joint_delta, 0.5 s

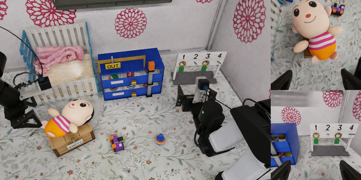R joints 6 90 11 77 13 0, 365 -305 145, 99 -12 -2, -12 -99 0, 92. L joints 1 98 94 -84 22 72, 311 245 194, 4 -37 -93, -95 -29 7, 92. Camera -119 2 745, 65 -12 -76, -18 -98 0

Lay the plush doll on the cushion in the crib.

L493490455516500498500
